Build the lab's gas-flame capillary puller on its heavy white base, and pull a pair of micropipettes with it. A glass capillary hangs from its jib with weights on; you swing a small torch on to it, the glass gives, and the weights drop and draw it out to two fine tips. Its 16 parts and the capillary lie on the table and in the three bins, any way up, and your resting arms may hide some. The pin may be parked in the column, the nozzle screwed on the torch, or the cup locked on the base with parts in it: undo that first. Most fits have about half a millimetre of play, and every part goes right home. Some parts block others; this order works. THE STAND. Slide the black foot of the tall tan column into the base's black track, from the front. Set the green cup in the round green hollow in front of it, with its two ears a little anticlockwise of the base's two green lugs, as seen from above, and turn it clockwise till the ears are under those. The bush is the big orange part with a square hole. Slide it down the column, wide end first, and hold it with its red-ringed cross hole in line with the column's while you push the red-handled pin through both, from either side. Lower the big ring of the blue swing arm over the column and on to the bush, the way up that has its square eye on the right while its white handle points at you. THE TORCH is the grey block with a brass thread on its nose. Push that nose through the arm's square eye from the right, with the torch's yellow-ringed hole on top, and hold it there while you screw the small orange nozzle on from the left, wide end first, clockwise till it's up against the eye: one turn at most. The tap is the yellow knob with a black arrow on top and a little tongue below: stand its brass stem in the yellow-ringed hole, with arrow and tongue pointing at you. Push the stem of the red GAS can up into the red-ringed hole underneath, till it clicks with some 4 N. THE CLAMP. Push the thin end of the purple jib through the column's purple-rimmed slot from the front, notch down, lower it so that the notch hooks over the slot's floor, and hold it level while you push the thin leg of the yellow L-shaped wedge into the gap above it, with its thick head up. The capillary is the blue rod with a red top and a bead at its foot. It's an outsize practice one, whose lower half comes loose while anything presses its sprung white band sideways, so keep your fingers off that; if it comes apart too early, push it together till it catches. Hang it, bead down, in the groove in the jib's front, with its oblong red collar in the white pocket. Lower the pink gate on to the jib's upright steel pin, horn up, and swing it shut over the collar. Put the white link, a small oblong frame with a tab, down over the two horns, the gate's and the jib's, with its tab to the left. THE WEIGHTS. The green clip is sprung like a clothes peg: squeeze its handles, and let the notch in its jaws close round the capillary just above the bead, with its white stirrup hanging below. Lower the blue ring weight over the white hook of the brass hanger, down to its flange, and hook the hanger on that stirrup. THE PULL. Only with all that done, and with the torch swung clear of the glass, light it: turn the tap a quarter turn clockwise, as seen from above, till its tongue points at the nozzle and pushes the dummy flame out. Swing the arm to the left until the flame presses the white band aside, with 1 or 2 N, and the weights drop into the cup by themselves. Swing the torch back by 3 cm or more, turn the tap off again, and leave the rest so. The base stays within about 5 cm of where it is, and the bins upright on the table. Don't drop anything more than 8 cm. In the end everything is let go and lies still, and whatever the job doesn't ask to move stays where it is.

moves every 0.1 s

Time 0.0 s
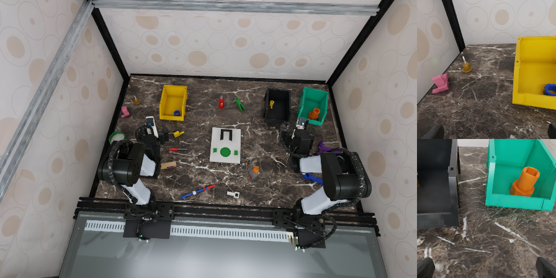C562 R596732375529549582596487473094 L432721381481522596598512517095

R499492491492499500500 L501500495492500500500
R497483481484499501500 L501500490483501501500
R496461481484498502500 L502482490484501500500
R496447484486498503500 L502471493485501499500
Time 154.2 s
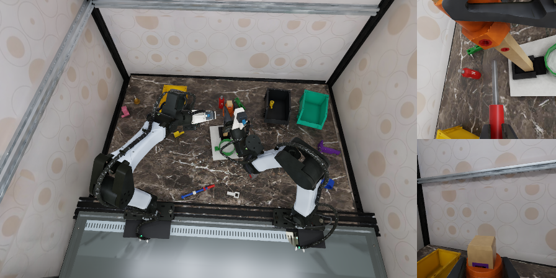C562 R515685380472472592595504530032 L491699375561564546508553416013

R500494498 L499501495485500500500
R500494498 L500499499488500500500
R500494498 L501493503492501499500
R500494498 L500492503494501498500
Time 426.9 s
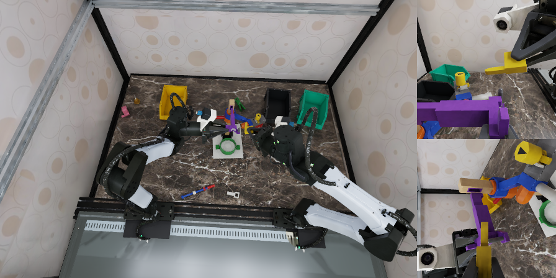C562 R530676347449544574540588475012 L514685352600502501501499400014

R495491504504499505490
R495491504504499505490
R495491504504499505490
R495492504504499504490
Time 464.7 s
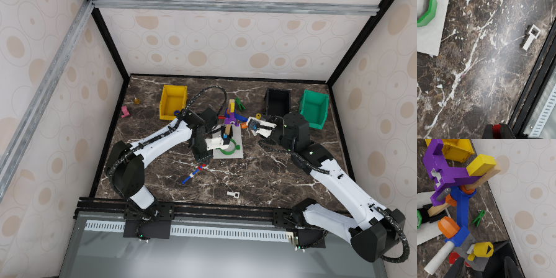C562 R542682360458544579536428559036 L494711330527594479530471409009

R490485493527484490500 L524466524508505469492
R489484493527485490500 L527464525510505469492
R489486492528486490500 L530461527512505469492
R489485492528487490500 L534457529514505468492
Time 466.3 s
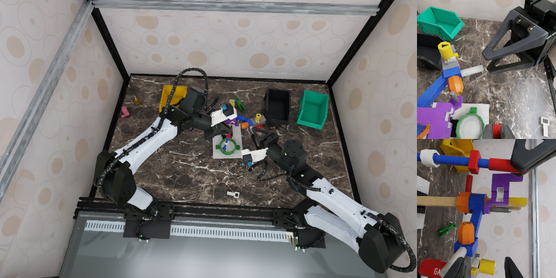C562 R537690352444519581492402517036 L516683349584554500504495400009

R497490499503499503500 L514476515510504489492
R498494499 L512478517509503491492
R499497500 L510478519509502491492
L510477520509502492492
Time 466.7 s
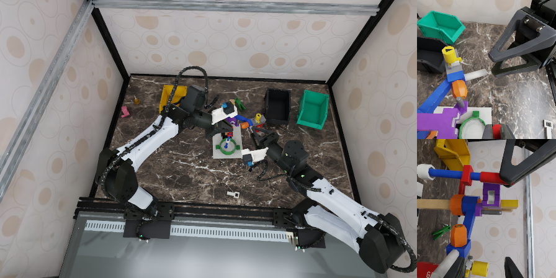C562 R536688352443516581493401515036 L517683351585552500504495400009

L509479519508502492492
L509480519508502493492
L508481515507502493492
L509481512507503493492
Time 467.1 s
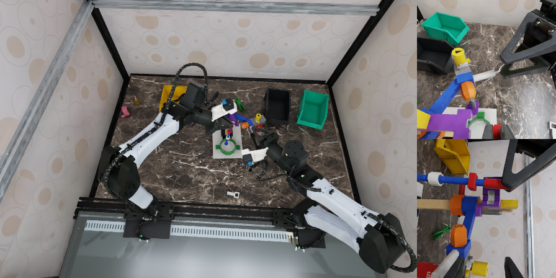C562 R536688352443516581493401515036 L517683354586552501504496400009

L509481509507503493492
L508481508507503493492
L508482508507503494492
L508482508507503494492
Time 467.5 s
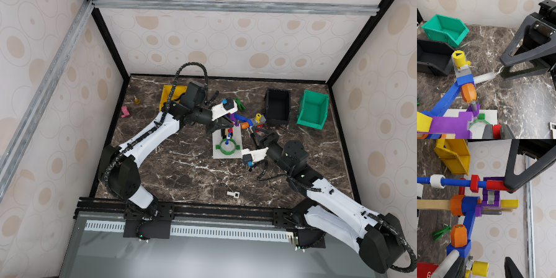C562 R536688352443516581494401515036 L518681354586550501503497400009

L507484508507502494492
L505489506505501495492
L503494504503501497492
L502497502
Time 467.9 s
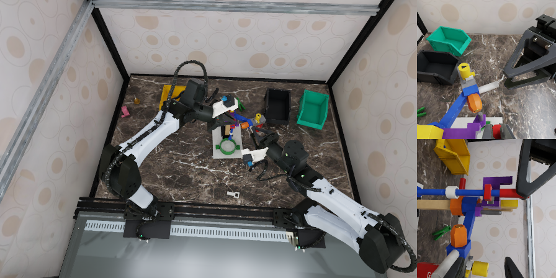C562 R536688352443516581494401515036 L519678356589546502501501400009

hold
hold
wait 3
L500500502501499500492
L500501504
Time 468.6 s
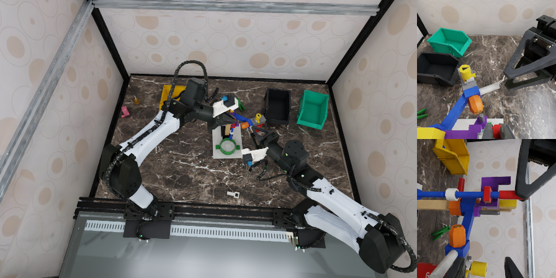C562 R536687352443515581494401515036 L519678356589546502501502400009

L499501505
L499502507
L499501505
L500501503
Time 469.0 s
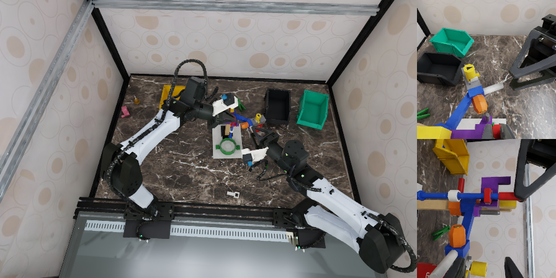C562 R536687352443515581494401515036 L519678358589546503502502400009

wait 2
L499500501
L499500502
L499500503
L499501503
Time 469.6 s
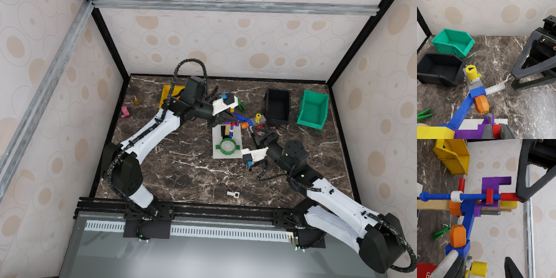C562 R536687352443516581494401515036 L519678358589545503502503400009

L499501502
L499502503
L498502504
L498502505
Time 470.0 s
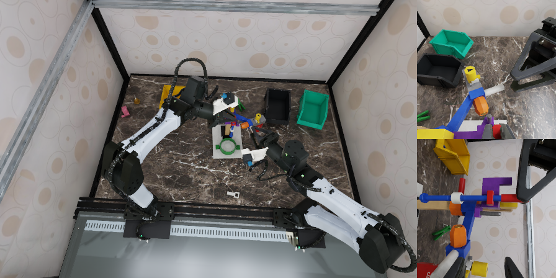C562 R536687352443516581494401515036 L520678358589545501501502400009

L498502506
L498501506
L497502506
L497502506502498501492
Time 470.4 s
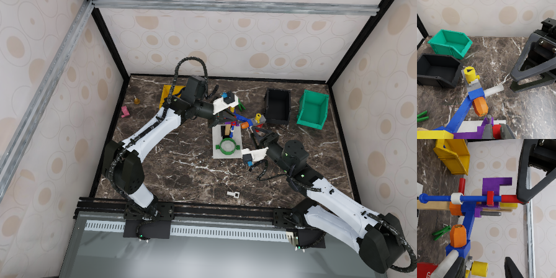C562 R536687352443516581494401515036 L520678358589545500500501400009

L497502506502498501492
L497502506502498501492
L497502505502498501492
L498502505502498501492
L499502504
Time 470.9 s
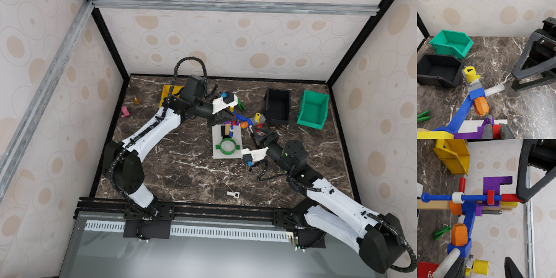C562 R536687352443516581494401515036 L519678359589545501500502400009

L499502503
L499502503
L499502503
L499501503
L499501502
L500500500500500500492
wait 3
L499502495498503500492
L499503490496506501492
L499503489495507501492
L499503489493508501492
L499502491493506500492
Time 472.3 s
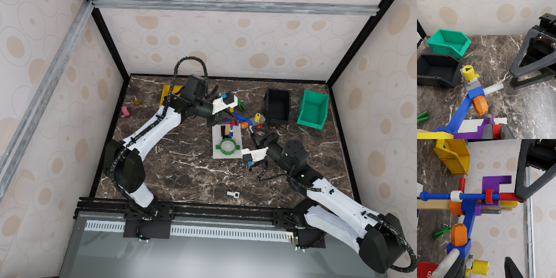C562 R536687352443516581494401515036 L519678359589546498497502400009

L499502492493505500492
L498502494494503500492
L499501496495502500492
L499500498496500500492
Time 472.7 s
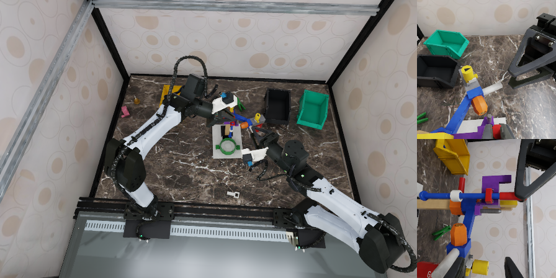C562 R536687352443516581494401515036 L519678359589545497495502400009

L500500500496499500492
L501499501497497500492
L502499503498496500492
L501499503498495500492
L501499503499494500492
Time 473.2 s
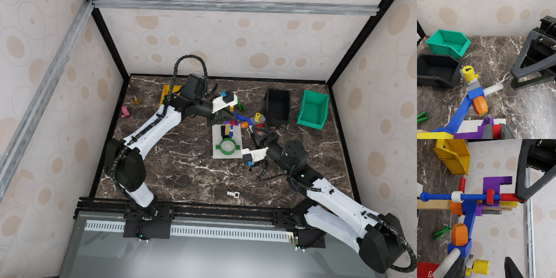C562 R536687352443516581494401515036 L519678359589545498498500400009

L501500502500494500492
L500500502502494500492
L499500502502495500492
L499499502502496500492
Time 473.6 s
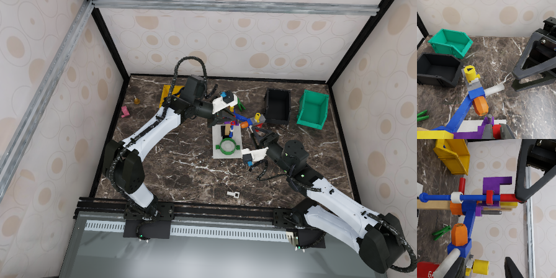C562 R536687352443516581494401515036 L519678359589545500500500400009

L499499503501497501492
L499500503501497501492
L499499502
L499499502
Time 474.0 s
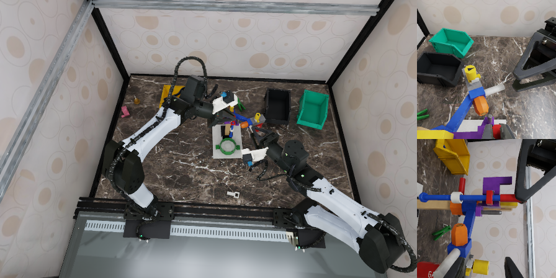C562 R536687352443516581494401515036 L519678359589545501502500400009

L499500502
L499499502
L499499502
L499500502
L499499502
L501501494498502500492
L502502488495504499492
L502502487495504499492
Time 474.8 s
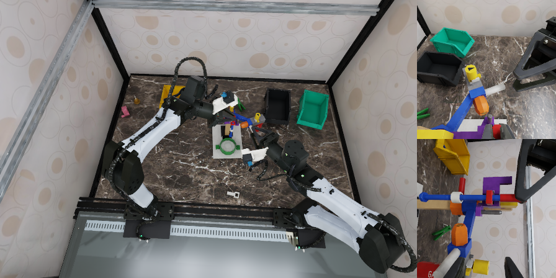C562 R536687352443516581494401515036 L519678359589545502502500400009

L501502484495506499492
L501502481496509499492
L500501484497509500492
L499501487498510500492
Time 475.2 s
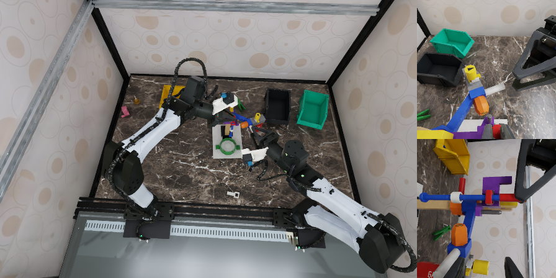C562 R536687352443516581494401515036 L519678359589545502501502400009

L499501488497508500492
L499500492497507500492
L499500495496506500492
L499500495496506500492
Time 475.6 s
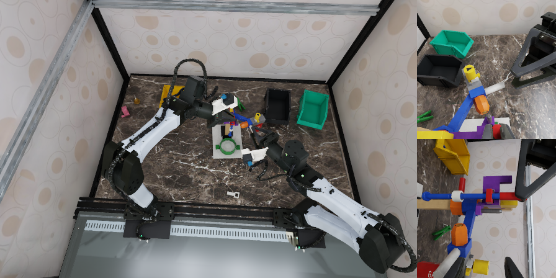C562 R536687352443516581494401515036 L519678359589546501499505400009

L499500498496505500492
L499500500497504499492
L500499500497504499492
L500499500497504499492
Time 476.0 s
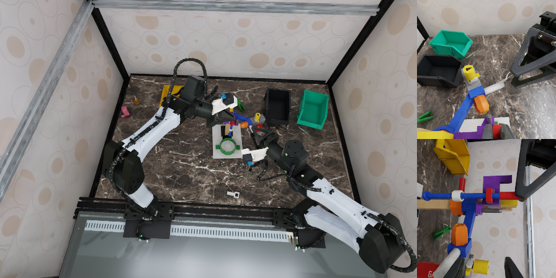C562 R536687352443516581494401515036 L519678359589546500498505400009

L500499499496504499492
L500499499497504499492
L500499499497503499492
L500499499497503499492
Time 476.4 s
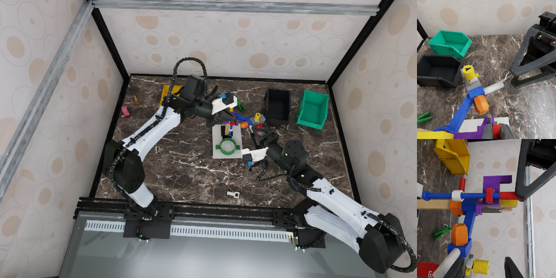C562 R536687352443516581494401515036 L519678359589546499497504400009

L500499499497503499492
L500499499498502499492
hold
hold
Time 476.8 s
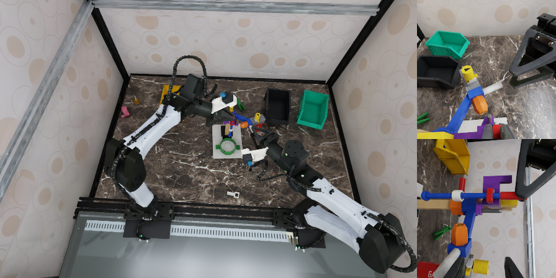C562 R536687352443516581494401515036 L519678359589545497495502400009

hold
L501501489496504500492
L501501481493508499492
L501501479492509499492
L502501476491508498492
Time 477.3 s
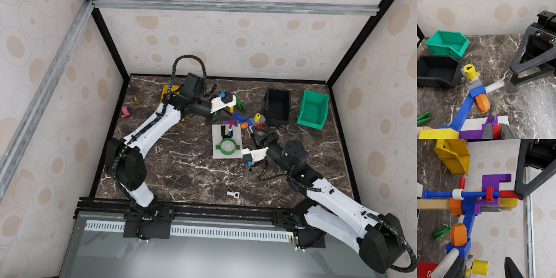C562 R536687352443516581494401515036 L518678360589546496494503400009

L504501471488509498492
L505501473489508498492
L505501474490507499492
L504501478492506499492
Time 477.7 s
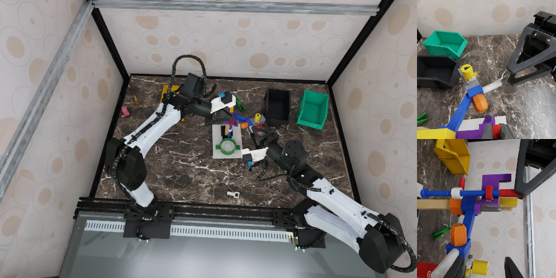C562 R536687352443516581494401515036 L518678359589546495493502400009

L503501481492505499492
L503501483493505499492
L503501485495504499492
L503500487496504499492
L503500489496503499492
L502500491497502499492
L503500493498502499492
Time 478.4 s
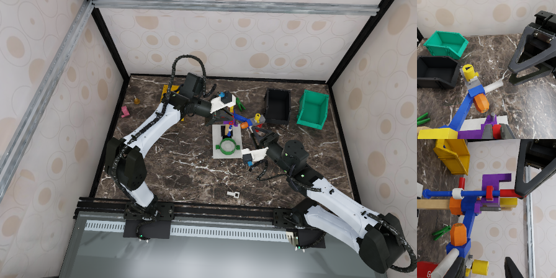C562 R536687352443516581494401515036 L518678359589545496493504400009

L502500494
L502500494498501500492
L502500494
L502500494
L502500494
L502500494
L502500494
L502500494
L502500494
L502500494
L501500495
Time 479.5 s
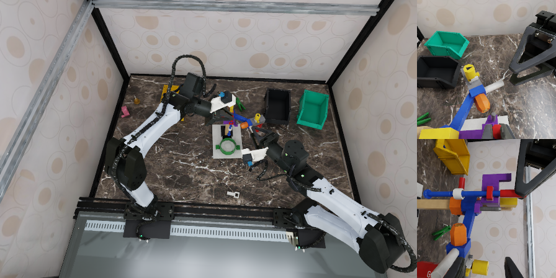C562 R536687352443516581494401515036 L518678360589545496494503400009

L500500496
L500500496
L500500496
L500500496
L500500496
L500500497
L500500497
L500500497
L500500497
L500500498
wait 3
L501500500501499499492
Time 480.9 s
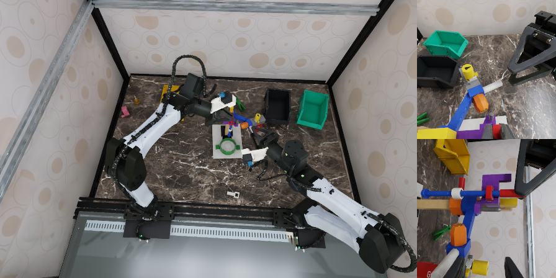C562 R536687352443516581494401515036 L518678359589546495494503400009

L502499502501496500492
L502499503501495500492
L502499506502494500492
L501498508503494499492
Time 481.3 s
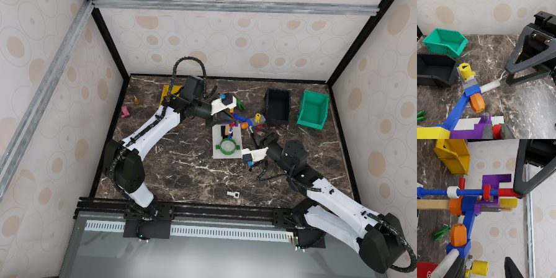C562 R536687352443516581494401515036 L518679358589546497496501400009

L501497508503495499492
L502496507504496499492
L502497506504497500492
L501497506504498500492
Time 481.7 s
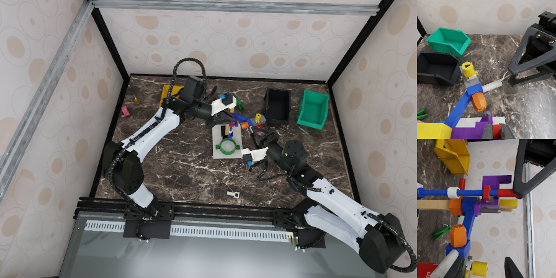C562 R536687352443516581494401515036 L518679358589546499499501400009

L501498505503499500492
L500498505
L500498505
L500497504
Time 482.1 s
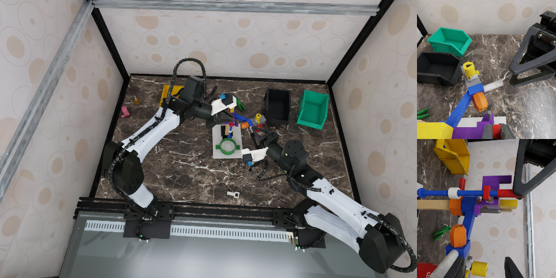C562 R536687352443516581494401515036 L518679358589546500499502400009

L500498504
L500498503
L501498503
L501498503
L501498502
L501498502
L501498502
L501498502
L501498502
L501498502
L501499502
L500499502
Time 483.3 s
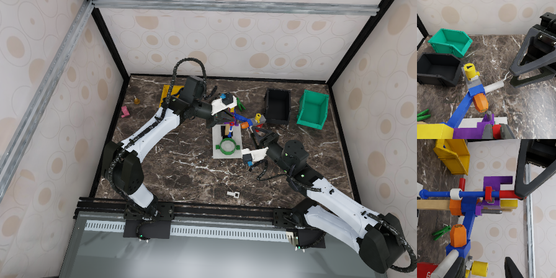C562 R536687352443516581494401515036 L518678358589546500499503400009

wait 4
L501501497497500500492
L501501494495500500492
L501501493494500500492
L500501493495498500492
L501500492495496500492
L500501492496494500492
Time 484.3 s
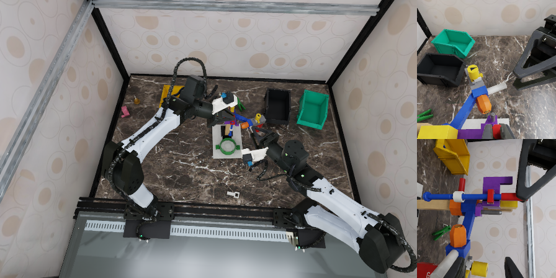C562 R536687352443516581494401515036 L519678359589545503502503400009

L499501491496492500492
L497502491496492500492
L497502492497492500492
L497503493497494500492
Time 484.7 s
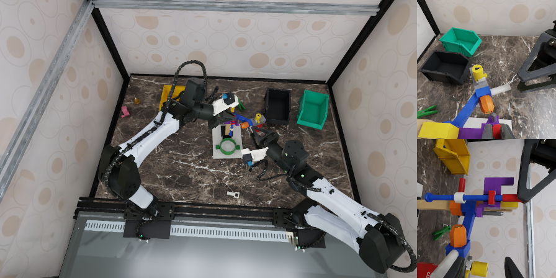C562 R536687352443516581494401515036 L519677359588546510509505401009

L496503493497495500492
L496503493496497500492
L495503493496499499492
L496503493496499499492
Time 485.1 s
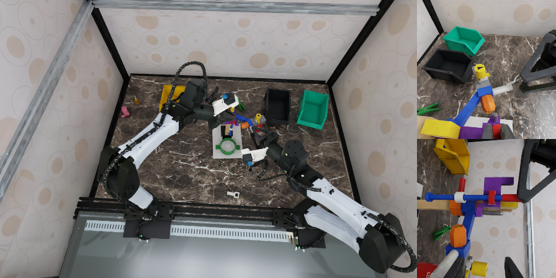C562 R536687352443516581494401515036 L519677360588546513512505401009

L496503493497499499492
L497503492497500499492
L496502493497500500492
L497502493497500500492
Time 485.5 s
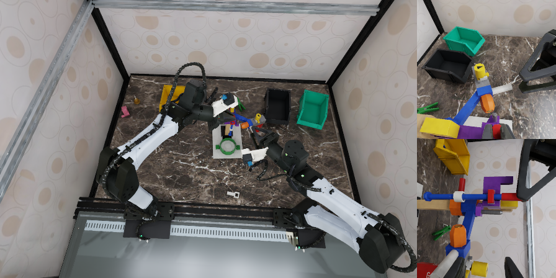C562 R536687352443516581494401515036 L519678359588545513513504401009

L498502494497500500492
L498503495497501500492
L499502497
L500502498
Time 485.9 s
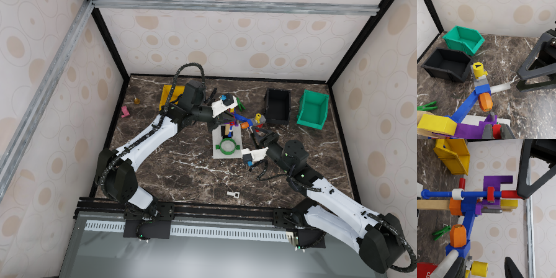C562 R536687352443516581494401515036 L519678358588545513513503401009

L501502497
L501502497
L500502498
L500502499
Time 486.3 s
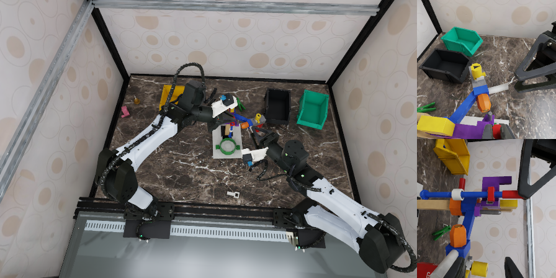C562 R536687352443516581494401515036 L519677358589545512512503401009

L500503499
L500502500
L500502500
hold
